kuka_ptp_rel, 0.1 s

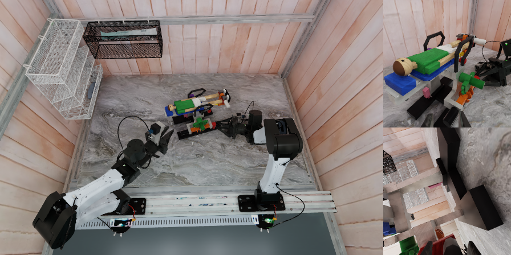R joints 0 112 39 40 -64 76, 371 -150 56, 36 90 -25, -36 -11 -93, 34. L joints -39 54 20 29 1 0, 267 87 208, 76 -63 -11, -64 -77 0, 24. Camera -148 -5 966, 49 0 -87, -2 -100 -1

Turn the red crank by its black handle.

R: PTP_REL {A1 -0.04, A2 0.01, A3 0.17, A4 -0.37, A5 -0.14, A6 -0.22}
R: GRIP(34.6)
L: PTP_REL {A1 0.16, A2 0.11, A3 0.04, A4 0.08, A5 0.16, A6 0.02}
L: GRIP(24.0)
